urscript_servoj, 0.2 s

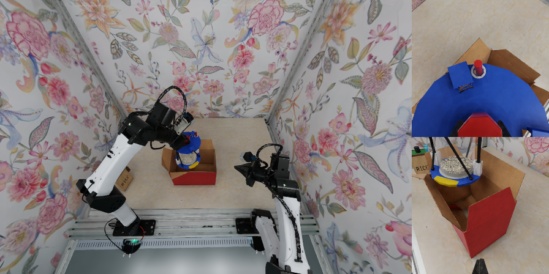R joints -9 42 51 -55 -56 -41, 193 -196 262, 51 76 -41, 83 -56 0, 0. L joints -41 98 127 -80 7 6, 284 32 354, 39 -50 -77, -77 -64 3, 30. Camera -121 -50 881, 63 -1 -78, -2 -100 0
servoj([-0.1621, 0.7267, 0.8833, -0.9640, -0.9762, -0.7124]) # right
rq_move(255) # right
servoj([-0.7099, 1.7053, 2.2136, -1.3962, 0.1280, 0.1099]) # left
rq_move(174) # left

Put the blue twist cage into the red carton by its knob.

servoj([-0.7331, 1.6275, 2.0801, -1.1171, 0.1923, 0.1748]) # left
rq_move(255) # left
